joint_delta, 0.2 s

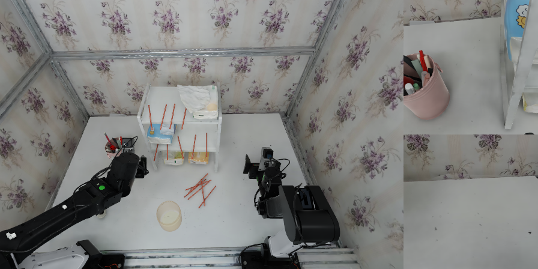R joints -1 89 13 65 0 2, 367 -313 126, 98 -3 -19, -4 -100 -4, 93. L joints -38 66 42 -12 -37 -16, 321 183 210, 89 8 -45, 3 -99 -11, 66. Camera -128 -65 875, 64 -1 -77, -2 -100 0

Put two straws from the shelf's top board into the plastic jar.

L371532659295382374499
